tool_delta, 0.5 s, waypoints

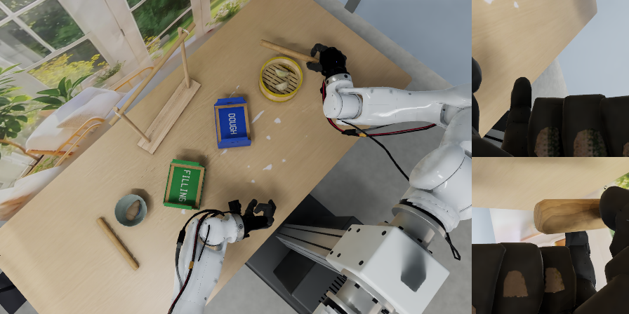R 274 974 552, -74 56 38, -41 7 -91, 20, tips -3 -137 176, 2 -177 180, 3 -140 115, 13 -136 104, 23 -130 90. L 104 1020 53, 7 74 67, 100 -3 -7, 32, tips -30 131 183, -29 184 186, -9 137 114, 2 136 103, 13 133 91. Camera 1130, 1 98 20, 100 -1 0

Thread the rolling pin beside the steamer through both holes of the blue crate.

R454541481478496487480t500500500r500500500l500500500 L494502501500500501499
